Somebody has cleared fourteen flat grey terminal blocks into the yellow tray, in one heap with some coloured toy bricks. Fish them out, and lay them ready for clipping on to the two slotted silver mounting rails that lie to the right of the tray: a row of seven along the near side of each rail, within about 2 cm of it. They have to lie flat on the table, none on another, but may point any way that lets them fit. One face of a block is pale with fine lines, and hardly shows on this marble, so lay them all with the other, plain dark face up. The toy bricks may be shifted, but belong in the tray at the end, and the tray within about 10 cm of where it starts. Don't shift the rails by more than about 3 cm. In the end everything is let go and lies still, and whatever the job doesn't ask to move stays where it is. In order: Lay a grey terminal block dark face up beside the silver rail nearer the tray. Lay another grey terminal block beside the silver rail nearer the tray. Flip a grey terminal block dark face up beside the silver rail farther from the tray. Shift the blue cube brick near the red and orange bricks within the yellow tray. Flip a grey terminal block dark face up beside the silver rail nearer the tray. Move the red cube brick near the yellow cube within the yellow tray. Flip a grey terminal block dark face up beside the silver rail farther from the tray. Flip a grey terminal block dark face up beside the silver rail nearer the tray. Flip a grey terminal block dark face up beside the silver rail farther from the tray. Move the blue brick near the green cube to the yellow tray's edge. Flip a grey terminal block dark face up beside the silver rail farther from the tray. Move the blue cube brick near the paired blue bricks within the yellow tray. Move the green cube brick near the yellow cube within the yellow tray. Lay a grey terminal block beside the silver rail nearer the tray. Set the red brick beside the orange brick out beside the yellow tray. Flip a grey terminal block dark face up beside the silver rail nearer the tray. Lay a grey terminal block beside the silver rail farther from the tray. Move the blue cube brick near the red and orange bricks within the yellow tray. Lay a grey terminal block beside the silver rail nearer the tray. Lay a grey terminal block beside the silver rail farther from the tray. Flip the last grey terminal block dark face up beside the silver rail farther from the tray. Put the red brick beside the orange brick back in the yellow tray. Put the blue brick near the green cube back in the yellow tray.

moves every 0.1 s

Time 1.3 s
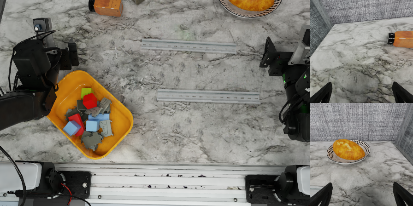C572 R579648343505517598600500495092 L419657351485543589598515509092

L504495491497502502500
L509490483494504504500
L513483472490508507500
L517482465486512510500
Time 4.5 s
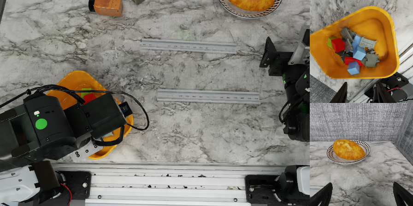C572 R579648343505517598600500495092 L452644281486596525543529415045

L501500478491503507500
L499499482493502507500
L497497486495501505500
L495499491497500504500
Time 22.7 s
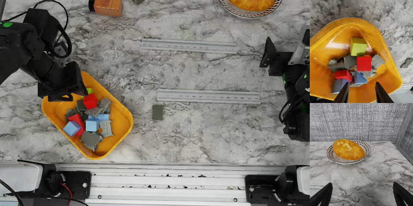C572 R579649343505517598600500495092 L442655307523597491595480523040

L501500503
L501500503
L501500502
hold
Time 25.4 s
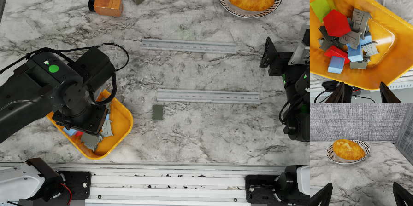C572 R579649343505517598600500495092 L451652285492599492595506470054

L493500480500507510500
L490504486500503508500
L489507490500501507500
L489510493500499506500
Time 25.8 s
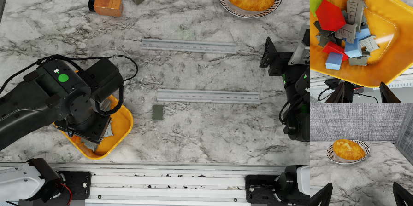C572 R579649343505517598600500495092 L451653282486599492593510466054

L491511495501500504500
L493511496501500503500
L494508497501500503500
L495504498502500503500
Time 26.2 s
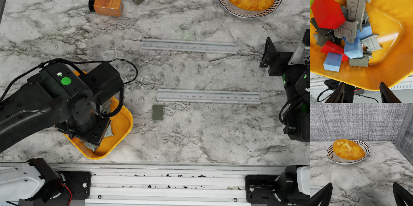C572 R579649343505517598600500495092 L450655281486599492593511466054

L495503498502500503500
L494503497501500503500
L494503497
L495502497
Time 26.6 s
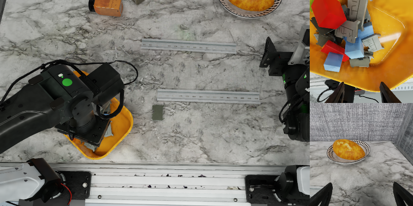C572 R579649343505517598600500495092 L450656281484598492593512466054

L497501498
L498500499
hold
hold
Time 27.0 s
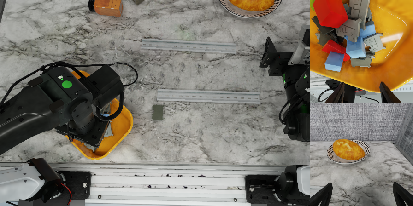C572 R579649343505517598600500495092 L449656281483598493593514466054

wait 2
L499506500
L498510500
L499513501
L501512502501500498500
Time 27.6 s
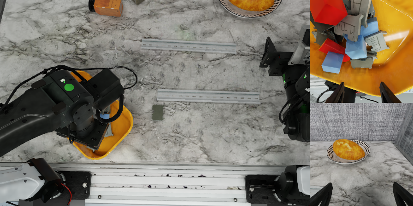C572 R579649343505517598600500495092 L448659280482598492593514466054

L502508503
L502507504
L502506504
L502508504
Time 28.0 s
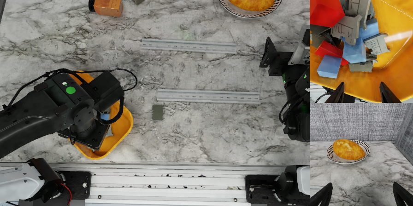C572 R579649343505517598600500495092 L448661280483598493593514466054

L501509503
L501507504
L501504504
L501502504
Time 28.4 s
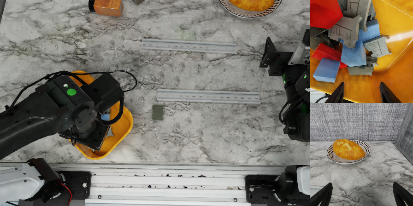C572 R579649343505517598600500495092 L448663280483598493593513466054

L501501503
L501501502
L500501502
L500501502
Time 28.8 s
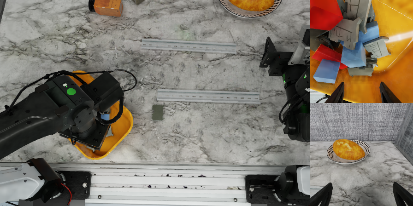C572 R579649343505517598600500495092 L448663281484599494593513466054

hold
hold
hold
hold
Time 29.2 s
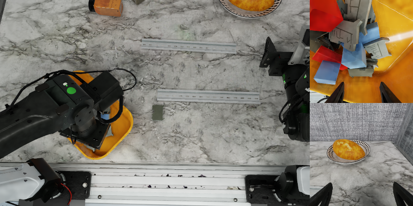C572 R579649343505517598600500495092 L448663281484598494593513466054

L500505499
L499509499
L499509499
L499509499
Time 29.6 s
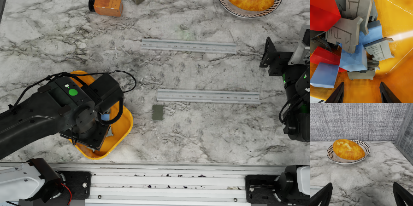C572 R579649343505517598600500495092 L448665280483598493593513466054

L500509500
L500510500
L500507500
L501507501
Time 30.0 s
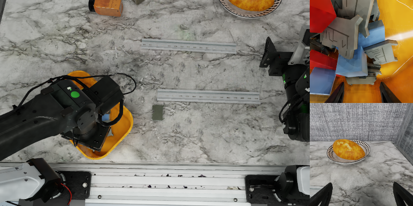C572 R579649343505517598600500495092 L447668280484598493593513465054

L500507501
L499508500
L499506500
L500503500
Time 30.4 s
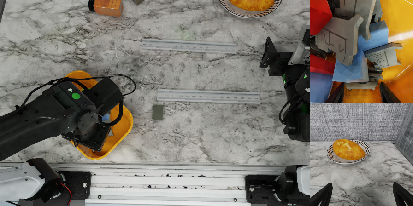C572 R579649343505517598600500495092 L447670280484598493593513466054

hold
hold
hold
hold
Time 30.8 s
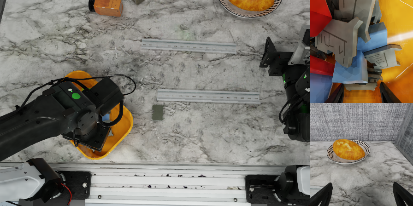C572 R579649343505517598600500495092 L447670280484599494593513466054

L500500499500500500483
L500500499500500500483
L500500499500500500489
L500500500500500500491
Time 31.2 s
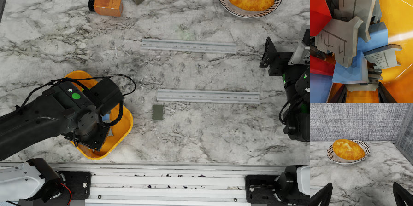C572 R579649343505517598600500495092 L447670280484598493593513466046

L500500500500500500491
L500500500500500500491
L503490501
L506480502
L512466504498509501490
L517456506497516501490
L525459507495523503490
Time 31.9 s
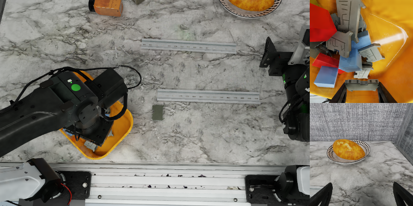C572 R579649343505517598600500495092 L452661283485599495590512459046

L527467505493526505490
L518480501494520505490
L520487503495520505490
L525490506495521504490
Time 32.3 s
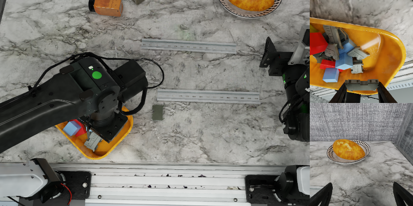C572 R579649343505517598600500495092 L460655285481598494579512440046

L524492507496518503490
L529494510497519503490
L531495510496521503490
L527495509497518503490
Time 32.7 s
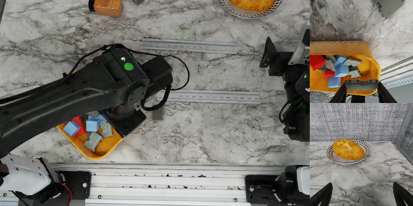C572 R579649343505517598600500495092 L471654288477597494566511426046

L529497510497520502490
L530496509496522503490
L526495508497518502490
L529499509496520503490
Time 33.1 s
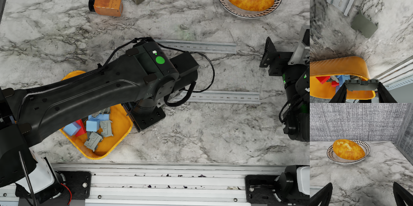C572 R579649343505517598600500495092 L480655292476597495552509415046

L528502509496522504490
L525501508497519503490
L527507508496521503490
L527510508496522504490
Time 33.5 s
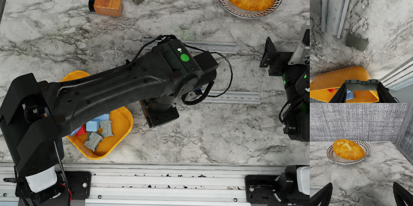C572 R579649343505517598600500495092 L489657295473596497535507407046

L524508508497519503490
L525514507496520503490
L524515506496521504490
L523513507497519503490
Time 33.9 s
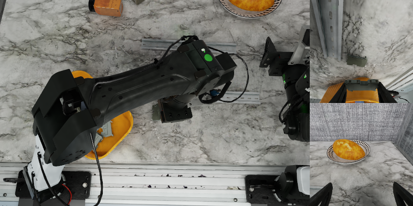C572 R579649343505517598600500495092 L498662298471596499517504402046

L519515505497518503490
L514513503497516503490
L514512504497514502490
L514511503498513502490
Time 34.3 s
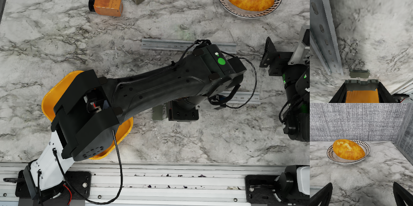C572 R579649343505517598600500495092 L502667299469595500504501400046

L511510502498511502490
L509506501499508501490
L506506500499506501490
L505507500500504500490
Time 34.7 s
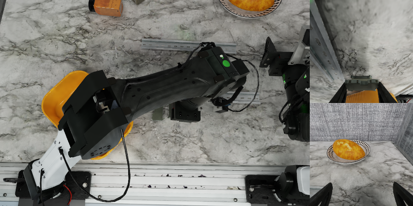C572 R579649343505517598600500495092 L504669300469595501497500400046

L504509500
L504512499
L502513498
L502510498
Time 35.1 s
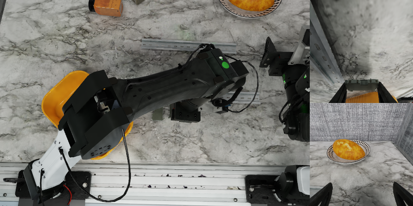C572 R579649343505517598600500495092 L504671300470595502496501400046

L503507498
L502506498
L501506498
L501505498
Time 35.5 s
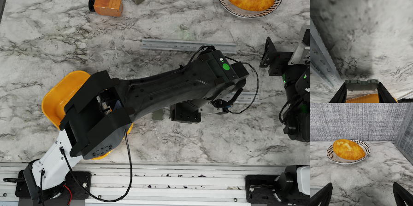C572 R579649343505517598600500495092 L505672300469595502496500400046

L501502499
hold
hold
hold
L501502500500501497490
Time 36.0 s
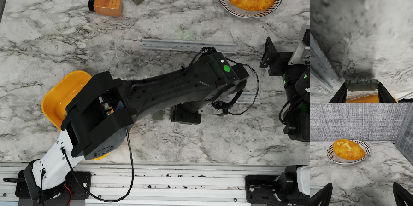C572 R579649343505517598600500495092 L505673300469595502495500400046

L501504500499502494490
L500507500499502493490
L502504501500502493490
L505501500500501493490
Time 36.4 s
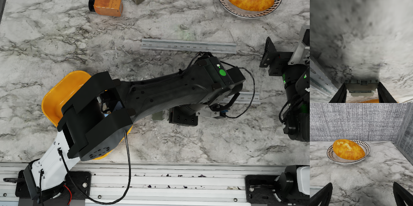C572 R579649343505517598600500495092 L504675299470595503491501400046

L505501500499500494490
L505501500499499495514
L505501500499499495507
L505501500499498495500
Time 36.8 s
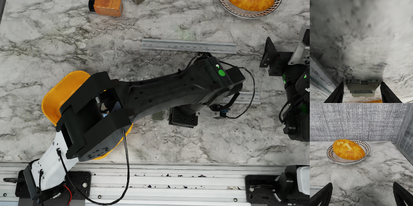C572 R579649343505517598600500495092 L504675300471596504490501401055

L504501499499498496500
L504501500499498496500
L504501500499498496500
L504501500499498497500
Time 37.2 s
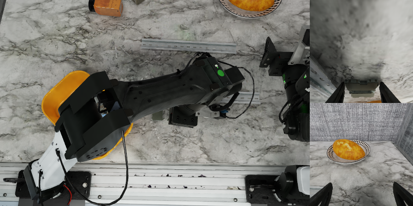C572 R579649343505517598600500495092 L504675299472596503490501401053

L504494500499498497500
L505487500499498497500
L507473500499499497500
L508459500
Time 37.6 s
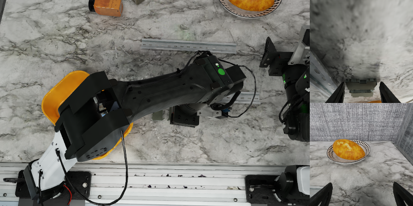C572 R579649343505517598600500495092 L506673299475597502490500400053

L501454501
L490456499
L470466498498495501500
L458468500498490498500
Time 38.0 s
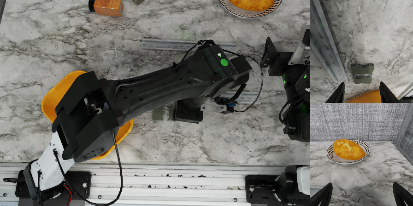C572 R579649343505517598600500495092 L505665299476597501492499400053

L455471503499488495500
L458475507500487492500
L461482507500487490500
L460486505499486490500
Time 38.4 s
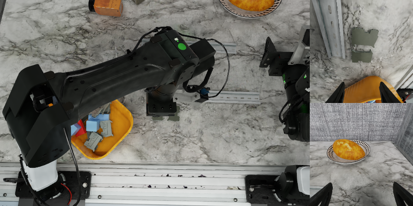C572 R579649343505517598600500495092 L489660301482598495506496400053

L459486506499486489489
L461486507500486488489
L461486507500487488494
L461486506500487488500
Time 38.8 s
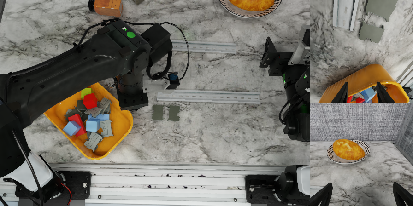C572 R579649343505517598600500495092 L475658303494599491524493403043

L461487506499488489500
L461487505499488489500
L461488504499489489500
L460488503499489489500
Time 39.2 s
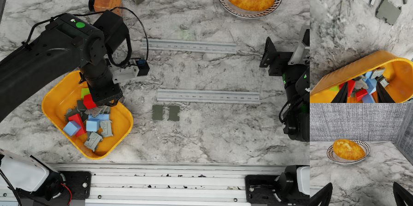C572 R579649343505517598600500495092 L461656306506599489539488409043

L460488502499489489500
L475490501499494492500
L478491499499496493500
L479491498498496493500
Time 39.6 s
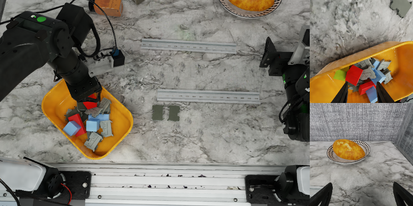C572 R579649343505517598600500495092 L451654308515598490547484413043

L476491497498495493500
L476490497498495494500
L483491494498497495500
L487492492498499496500
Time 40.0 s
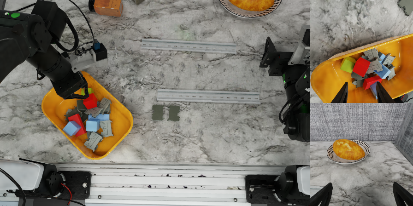C572 R579649343505517598600500495092 L444653310521597490553480417043

L491493492498499497500
L495493492493478500500
L498493492488456503500
L499493492483436505500
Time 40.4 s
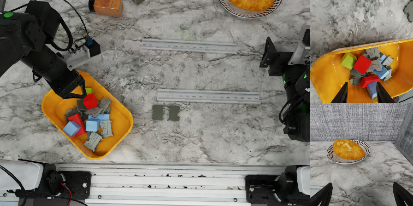C572 R579649343505517598600500495092 L443653310523597490570477432043

L499493492480425507500
L499494493479420507500
L498494493478418508500
L498497493484439506500
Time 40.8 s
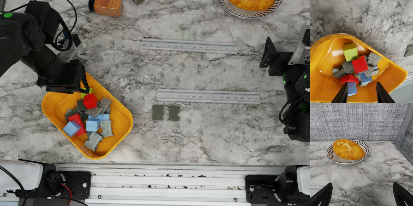C572 R579649343505517598600500495092 L443653310523597489597476499043

L498500493489461504500
L497503494494479502500
L498503497497489502500
L497503498499494501500
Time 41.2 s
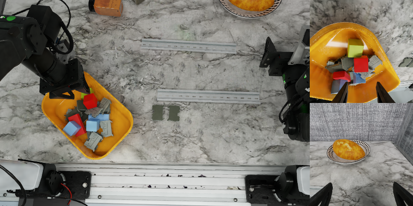C572 R579649343505517598600500495092 L443655308524596488595479522043

L498501499500496501500
L498499498
L497497499
L497496499
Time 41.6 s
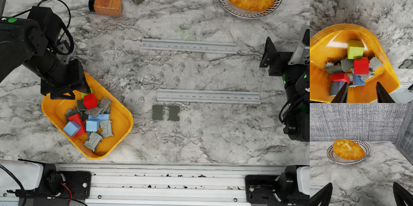C572 R579649343505517598600500495092 L443656308524596488595479524043

L497496498
L497496498
L497496498
L498496498
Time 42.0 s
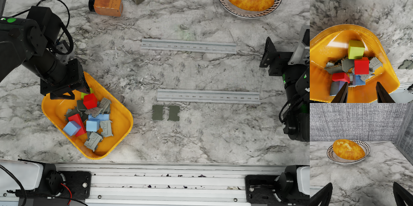C572 R579649343505517598600500495092 L443656308524596489595479525043

L498497497
L499498498
hold
hold
